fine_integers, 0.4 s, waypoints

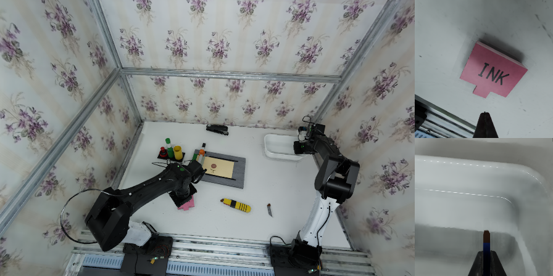R 528 -421 73, 50 2 -86, 4 -100 0, 7. L 176 172 90, 0 0 -100, 67 -74 1, 0. Camera -127 58 889, 65 4 -76, 7 -100 1
52837,-42110,7255,-30245,-676,-8161,659,17582,17204,9008,29245,11314,42,0

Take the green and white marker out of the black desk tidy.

52637,-42124,7455,-30268,-654,-8130,3268,17542,17233,9000,29260,11317,28,0
